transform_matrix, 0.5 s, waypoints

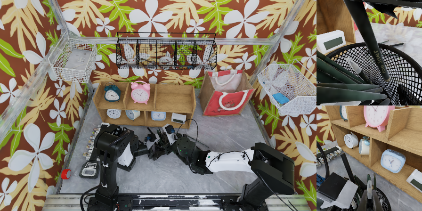R 284 63 151, 78 56 -28, 60 -80 3, 6. L 282 66 47, 34 -92 -19, -94 -35 1, 83. Camera -124 97 872, 64 -1 -77, 0 -100 1
right matrix: 0.209 0.595 0.776 0.284 0.191 -0.803 0.565 0.063 0.959 0.030 -0.281 0.151; gripper: 0.006
left matrix: 0.078 -0.937 0.342 0.282 -0.175 -0.350 -0.920 0.066 0.981 0.012 -0.191 0.047; gripper: 0.083

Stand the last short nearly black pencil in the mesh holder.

right matrix: 0.167 0.616 0.770 0.281 0.142 -0.788 0.599 0.063 0.976 0.009 -0.219 0.120; gripper: 0.000
left matrix: 0.079 -0.937 0.341 0.282 -0.175 -0.350 -0.920 0.066 0.981 0.013 -0.191 0.046; gripper: 0.078
